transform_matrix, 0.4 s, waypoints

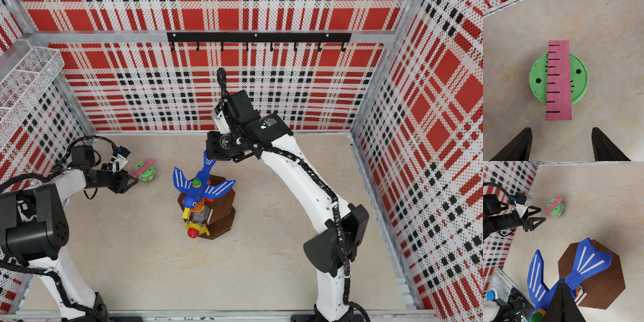R 373 17 311, 36 61 -71, 36 -79 -50, 0. L 468 326 69, 57 -41 -72, -58 -82 1, 56. Camera -124 -61 876, 64 -1 -77, -1 -100 1
right matrix: 0.862 0.356 0.359 0.373 0.072 -0.789 0.610 0.017 0.501 -0.500 -0.707 0.311; gripper: 0.000
left matrix: 0.591 -0.575 0.566 0.468 -0.408 -0.818 -0.406 0.326 0.696 0.009 -0.718 0.069; gripper: 0.056

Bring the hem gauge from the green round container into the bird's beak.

right matrix: 0.861 0.359 0.360 0.374 0.073 -0.788 0.611 0.017 0.503 -0.500 -0.705 0.311
left matrix: 0.588 -0.561 0.583 0.482 -0.392 -0.828 -0.400 0.321 0.707 0.007 -0.707 0.064; gripper: 0.055
